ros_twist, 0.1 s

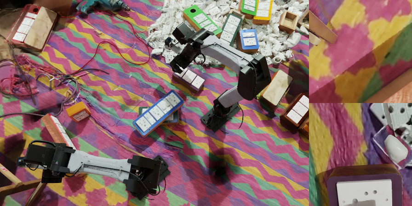R 282 -212 116, 20 7 -98, 16 -99 -4, 94. L 262 478 181, 30 43 -86, 78 -62 -4, 93. Camera -26 212 1073, 24 -20 -95, -65 -76 0

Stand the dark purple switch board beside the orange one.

right_twist: {linear: {x: -0.012, y: -0.008, z: -0.013}, angular: {x: -0.03, y: -0.01, z: 0.07}}
right_gripper: {position: 0.094}
left_twist: {linear: {x: -0.023, y: 0.025, z: -0.002}, angular: {x: 0.00, y: -0.01, z: -0.03}}
left_gripper: {position: 0.095}
